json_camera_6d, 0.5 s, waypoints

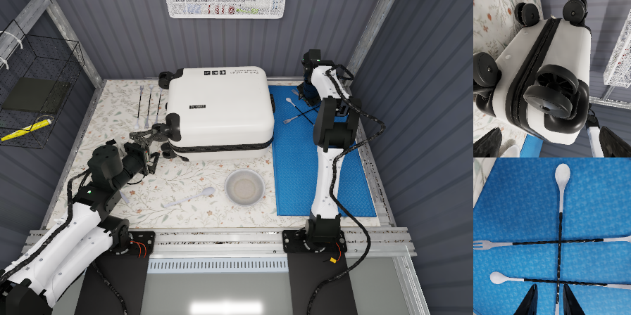R 301 -229 1022, 23 21 95, 51 81 -30, 25. L -257 -43 783, 40 -60 69, 12 -71 -69, 93. Camera 827, 1 -52 -86
{"right": {"position": [0.301, -0.229, 1.022], "rotation": [0.829, -0.553, -0.082, 0.507, 0.806, -0.305], "gripper": 0.025}, "left": {"position": [-0.257, -0.043, 0.783], "rotation": [-0.909, -0.360, 0.211, 0.121, -0.712, -0.692], "gripper": 0.093}}

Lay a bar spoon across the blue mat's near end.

{"right": {"position": [0.304, -0.220, 1.027], "rotation": [0.838, -0.543, -0.062, 0.496, 0.804, -0.329], "gripper": 0.025}, "left": {"position": [-0.256, -0.047, 0.778], "rotation": [-0.909, -0.363, 0.207, 0.115, -0.693, -0.712], "gripper": 0.093}}
